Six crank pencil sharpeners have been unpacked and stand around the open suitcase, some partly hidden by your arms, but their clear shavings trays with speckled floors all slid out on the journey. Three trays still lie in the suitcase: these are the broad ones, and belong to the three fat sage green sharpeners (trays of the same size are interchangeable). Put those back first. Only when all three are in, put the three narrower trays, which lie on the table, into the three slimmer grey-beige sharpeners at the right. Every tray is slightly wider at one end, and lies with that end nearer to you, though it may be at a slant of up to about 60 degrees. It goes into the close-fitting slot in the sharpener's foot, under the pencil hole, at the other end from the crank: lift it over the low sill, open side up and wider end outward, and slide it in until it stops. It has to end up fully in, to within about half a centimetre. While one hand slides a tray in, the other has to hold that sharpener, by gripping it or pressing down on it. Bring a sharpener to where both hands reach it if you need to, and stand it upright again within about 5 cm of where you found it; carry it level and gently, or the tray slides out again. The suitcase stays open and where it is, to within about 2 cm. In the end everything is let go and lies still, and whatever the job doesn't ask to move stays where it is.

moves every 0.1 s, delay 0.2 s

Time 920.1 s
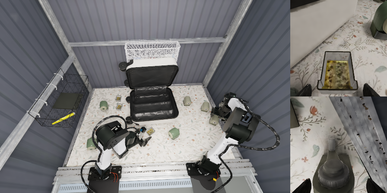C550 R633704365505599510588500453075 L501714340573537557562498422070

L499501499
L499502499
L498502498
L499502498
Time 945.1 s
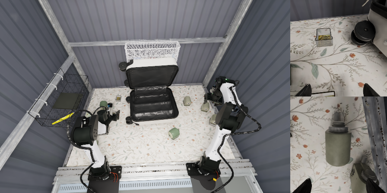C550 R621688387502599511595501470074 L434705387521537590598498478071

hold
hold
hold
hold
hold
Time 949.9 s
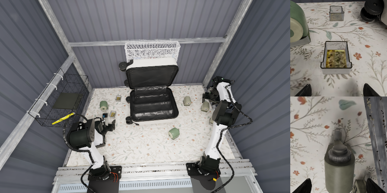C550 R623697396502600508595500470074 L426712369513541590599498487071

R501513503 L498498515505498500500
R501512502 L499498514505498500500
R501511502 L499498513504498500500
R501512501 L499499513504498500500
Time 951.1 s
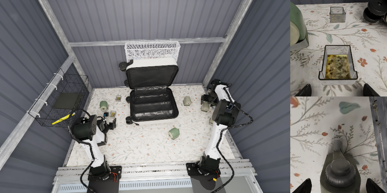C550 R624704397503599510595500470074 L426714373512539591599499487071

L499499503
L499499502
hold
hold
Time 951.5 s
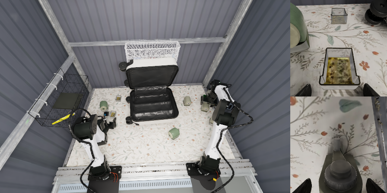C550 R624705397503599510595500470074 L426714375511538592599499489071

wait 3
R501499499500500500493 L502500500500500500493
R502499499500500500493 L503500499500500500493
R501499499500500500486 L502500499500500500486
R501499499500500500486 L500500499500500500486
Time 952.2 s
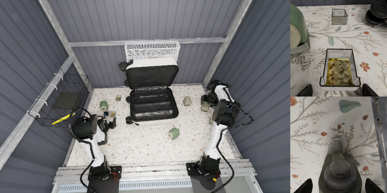C550 R624705397503599510595500470070 L426714375511538592599499489067

R501494498500500500486 L501490496500500500486
R501489497500500500486 L502480494500501500486
R497483492500502500486 L507468487500504500486
R494477486500504501486 L511464479499506500486
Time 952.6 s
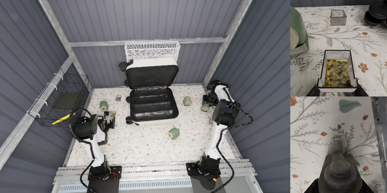C550 R624705397503599510595500470050 L427713375511537592599499488048

R491471482501506501493 L516471472496508499493
R487468476501508500493 L520481467493510499493
R485466476503510499493 L523488464491512499493
R484467476504511499490 L526492462490513499490
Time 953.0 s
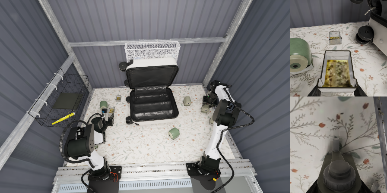C550 R622704393502600507594500467048 L429696373514529595599501485046

R485471477505511499490 L529495461490514499490
R486475478505512499490 L532499460489515500490
R487478479505512498490 L533502459489515500490
R487480480505512498490 L534504459489515500490
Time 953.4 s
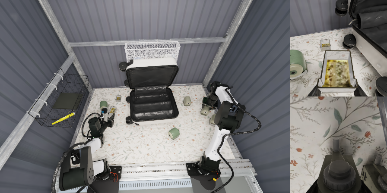C550 R617698384503600505591500459048 L435684365523528593597502475046

R486481479505513498490 L535505459490515499490
R487482479505513498490 L535504460490515499490
R487483478505513498490 L536505461491515500490
R487484478505513498490 L537505462491515500490
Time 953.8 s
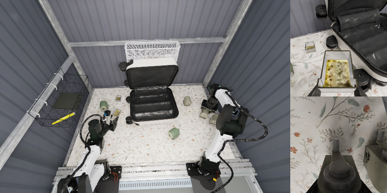C550 R612696375504600504586499450048 L445679356536529589592502462046

R487485478505513498490 L536503464492514501490
R487486478505513498490 L535503466493513501490
R487487478504513499490 L533502468494512501490
R487488477504513499490 L532501470495510501490
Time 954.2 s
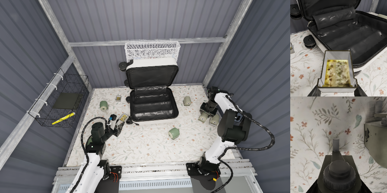C550 R607695366505600505580499441048 L458677345550532580585501447046

R487489477504513499490 L531502472495509501490
R486490475503513498490 L531502474496508501490
R487490476503513498490 L529501477497507501490
R487491475503513498490 L529501479498506500490
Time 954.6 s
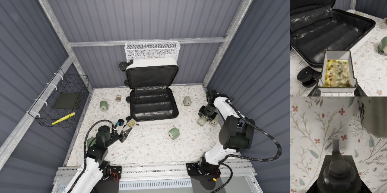C550 R602693358506600505574499432048 L472677335563534570574500433046

R487492473503514499490 L529502481499505500490
R487493472502514499490 L530503482500505500490
R487494472501513499490 L531504485501505499490
R487495472501513499490 L531505487501504499490
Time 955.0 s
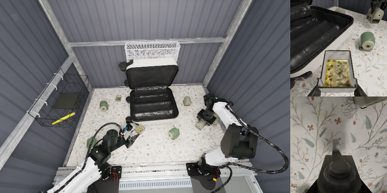C550 R597693350507600505566499425048 L485678326572537559564499423046

R487495471501513499490 L531505488502504498490
R487495470501514499490 L532507488502504497490
R487495470500514499490 L533508488502505497490
R487496470500514499490 L533508488502505496490
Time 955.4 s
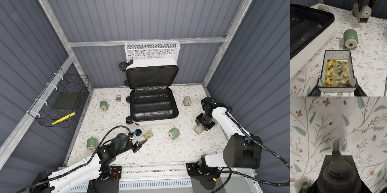C550 R592692341508600506558500419048 L497681319578539549554499416046

R487497470499514499490 L534508489503505496490
R487498469499514499490 L535507489503506495490
R488498469499514499490 L536504489503506494490
R487498469499514499490 L537503490503506493490
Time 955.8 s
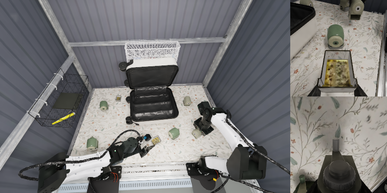C550 R587692333508600506550501413048 L509689313581543541546499411046

R487498469499515498490 L539499490503506492490
R487498469499515498490 L542495491503506491490
R488499469499515498490 L544493492503506490490
R489499471499515498490 L542494493503506491490
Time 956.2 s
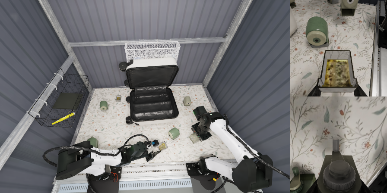C550 R581692325508600505542502409048 L519698308583545533538499407046

R491499474498514498490 L536496494502505492490
R494499478498513498490 L530495495502505493490
R499499484498510498490 L520492497502503494490
R500499487499508498490 L517492498502503495490
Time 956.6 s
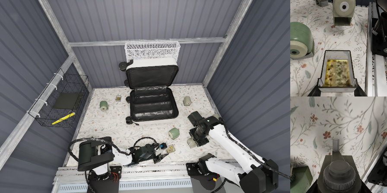C550 R575692318508600505534502406048 L531702306586542528532499405046

R500499489499506498490 L515494498501502496490
R499499489499505498490 L516497499501502497490
R500499490498505498490 L514499498501503497490
R500499491498504498490 L512498499501502498490
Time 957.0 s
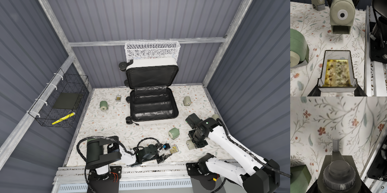C550 R574692315509600504528502404048 L536702305588540527530499405046

R501499491498504498490 L511497498501503498490
R500499491498503498490 L511496498501503498490
R501499491498503498490 L511498498501503498490
R502499492498503498490 L508499498501502498490
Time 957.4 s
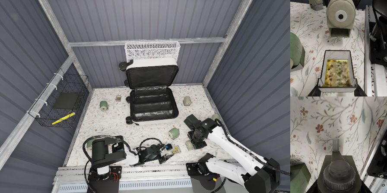C550 R572692314509600504526502404048 L539703305588539526529499404046

R503499493498502498490 L506497498
R504499493498502498490 L504495498
R504499493 L504493499
R504499494 L503494499
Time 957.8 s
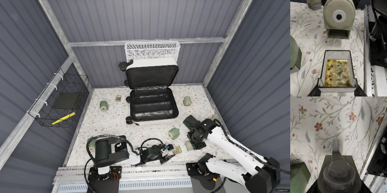C550 R571692313509600504525502403048 L541704305588539525528498404046

R504499495 L503495499
R503499497 L502495499
R502499498 L502496499
L501497500
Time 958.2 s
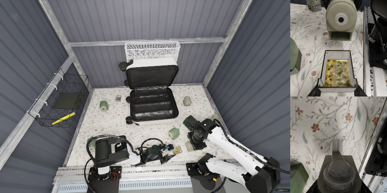C550 R572692312510599502524500403048 L541704305589538525528498404046

L500498500
hold
hold
hold
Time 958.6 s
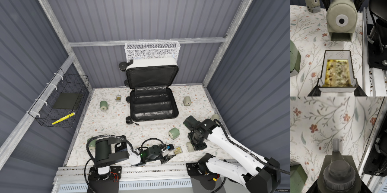C550 R572692311510599502524499403048 L542703305589538525527499404046

R499500504500497500490 L503499501500500498490
R498500507499495500490 L507500502501500496490
R498500506499496500490 L512500504501500496490
R498499506500497500490 L514502504501499497490
R497498506 L514500504
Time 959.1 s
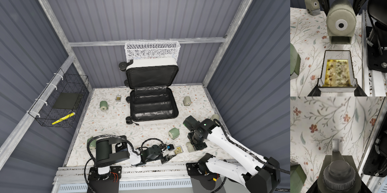C550 R572692311511599501525499403048 L543702305590536525527499404046

R497497507 L512499504
R498497507 L509502503500500499490
R498497507 L508505503
R497498506 L507507503
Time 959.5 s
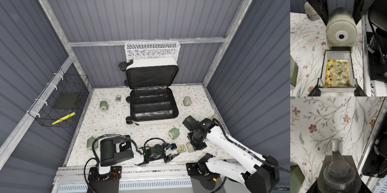C550 R572692311512599500527497404048 L548701306591532525527499404046

R498498505 L508505503
R499499503 L505505502
L503505502
R497500500 L501505502
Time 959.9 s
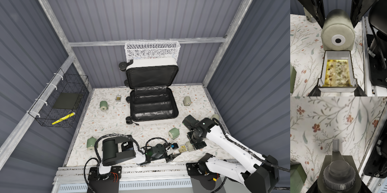C550 R572692313512599502528498404048 L550701307592531525527499404046

R497500500 L501505501
R497500500 L501506501
R497500500 L501505501
R497500500 L500505501
R497500499 L499505500
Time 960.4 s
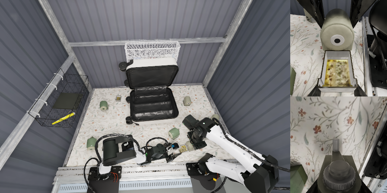C550 R573692313513599502528498404048 L551701307592531525527499404046

R497500500 L499504500
R497500499 L499504500
R497500499 L499503500
L499503499
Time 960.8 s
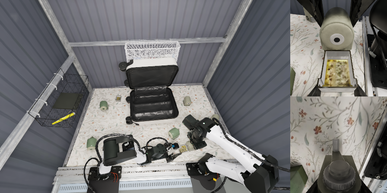C550 R572692313512599502528499404048 L551702307592531525527499404046

R502500499 L498502499
R503500499 L498502500
R503500499
R503500499
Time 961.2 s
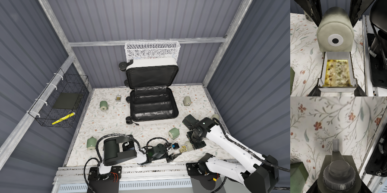C550 R571692313510599502528499404048 L551702307591532525526499404046

R502500499
R502500499
R502500499
R503500499
R502500499
R502500499
R502500499
R502500500
R502500500
hold
L500496500
R500500499 L499493500
L499490499
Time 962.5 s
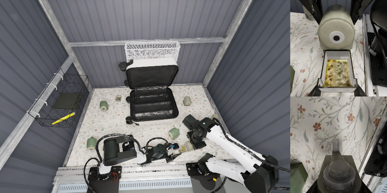C550 R572692313511599502528499404048 L551703307591533525526499404046

R500500499500501501490 L498487499
R499500498 L498483500
R499500498 L498480500
R499501498 L499483500
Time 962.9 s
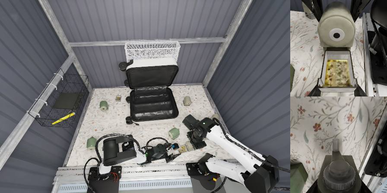C550 R572692313511599502527499404048 L550703306591534525526499404046

R499501498 L499488499
R499501498 L500490500
R499501498 L501491501
R499501499 L503491501
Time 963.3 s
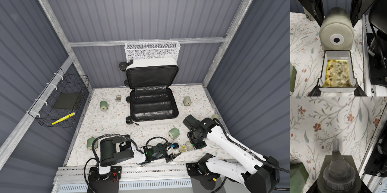C550 R572691313511599502527499404048 L550701306591534525526499404046

R499501499 L504491501
R499501499 L506492501
L508493502
L510494502
L513495503
R500501498 L514496503500500499490
R500501498 L515496503500500500490
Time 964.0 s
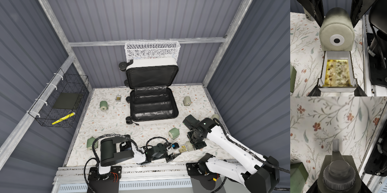C550 R572691313510599502527499404048 L550701306591534525526499404046

R500501497 L515496503
R499500497 L516495504500500501490
R498499497 L513495504
R495499498 L513494504
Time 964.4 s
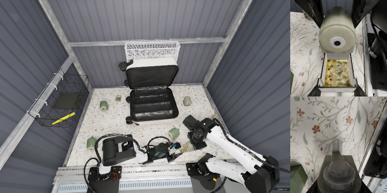C550 R573692313513599502527499404048 L553702307591535524526499403046

R494499498499500503490 L514494505
R493500498499500504490 L514493504
R491500499499500505490 L515492504
R490500500499500506490 L516492505
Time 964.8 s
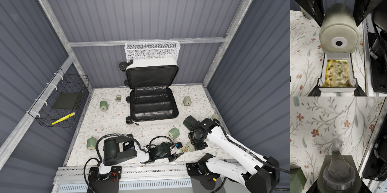C550 R574692312515599503526499403048 L554702307590536523526499403046

R489500500499499506490 L517491505
R500500500500500500490 L500500500500500500490
R500500500500500500490 L500500500
hold
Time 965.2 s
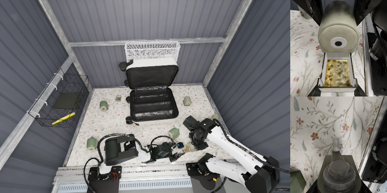C550 R576691312518598503525498403048 L556703307590537522525498403046

L502497501
L502496501
R499500502500499501490 L497496501501499498490
R497500503 L491495500501499497490
R495500504501499503490 L487494500502498495490
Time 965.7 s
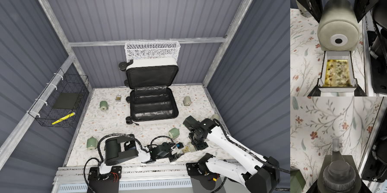C550 R575692312517599502525498403048 L556704307590538522525498403046

R496500506501498502490 L487489499502498493490
R499500506 L494482501502498492490
R500499507501498500490 L496477503503498491490
R500499507 L497475503503497491490
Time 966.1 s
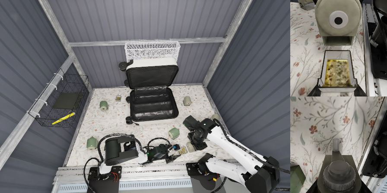C550 R573692311512599501526498404048 L550708305589540522525498403046

R500499507502499500490 L496475503503497491490
R501499507 L498476503503498491490
R503498507 L501476504502498492490
R504498506 L503478504502498493490
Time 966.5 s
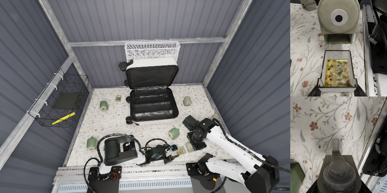C550 R572692312510599500528497404048 L548708305590538523525499403046

R504498506502500498490 L504478503502498493490
R504498505502500498490 L503479503502498494490
R504498505502500498490 L505482504502498494490
R504498505502500498490 L507487504501499495490
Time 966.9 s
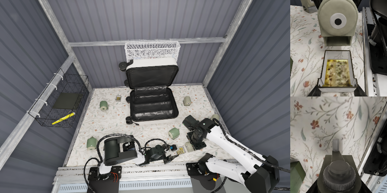C550 R571692312509600501529498404048 L547706305590536524526499403046

R504498504502501498490 L509495504501499497490
R502498504 L508498503
R501498503 L508499502
R500498502 L507500502
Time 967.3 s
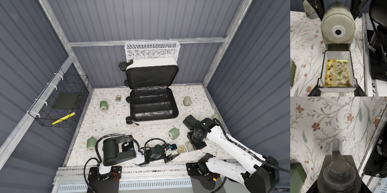C550 R572692313510599501528498404048 L548703306591533525526499404046

L506501502
L506501503
L506501502
L505501502
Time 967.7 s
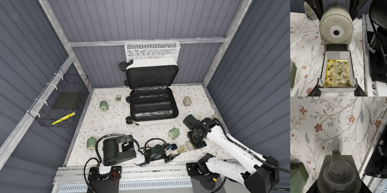C550 R572692313511599503528499404048 L548703306592532525527499404046

L503501501
hold
hold
hold
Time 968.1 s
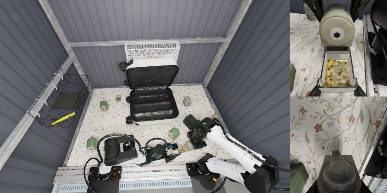C550 R572692313511599502528499404048 L550703307592531525527499404046

hold
L501497500
L501495500
R501500500 L501492500500500499490
L501491500
L501488500
L501486500
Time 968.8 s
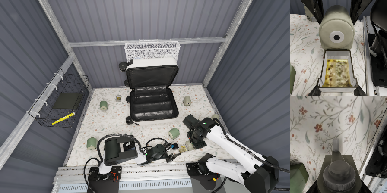C550 R572692313511599503528499404048 L550702307592531526527499404046

L501485500
L500486500
L500489500
R501500499501500499490 L500489500
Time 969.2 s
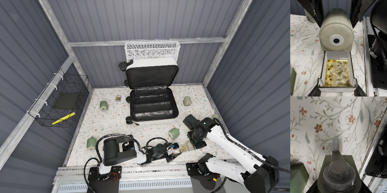C550 R572692314511599503527499404048 L551701307592531526527499404046

R501500499502500500490 L501490500
R501500499503500500490 L502490500
R501500499504500500490 L504491501
R501502498 L505493501
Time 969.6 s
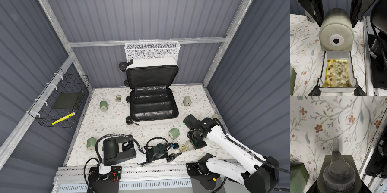C550 R572691314511599503527500404048 L551701307591531526527499404046

R501503498 L506495501
R501504499496500498490 L507497501
R500505500492501497490 L508498502
R500504499492500498490 L509499502499500500490
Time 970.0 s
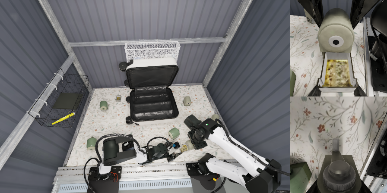C550 R572691314510599506528503404048 L552700307592531526527499404046

R498501498495500500490 L510498502499500501490
R498500496 L511495502
R496498495501500504490 L511495502
R495499495500500504490 L509495502
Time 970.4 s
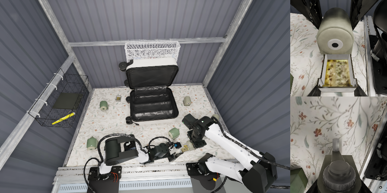C550 R574692314516599501527496404048 L554702308591533526527499404046

R493500496501500505490 L509496502
R494502496500500504490 L508498502
R495502496501500504490 L507499501
R496502496500500503490 L507499501
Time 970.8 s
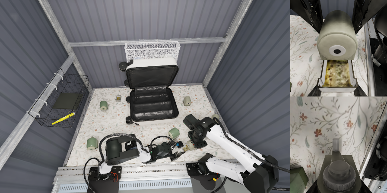C550 R574691314514599502527498404048 L557701309591532526528499404046

R496503497 L507500501
R496504497 L507501501
R495504498 L508501501
R495504499 L508501501
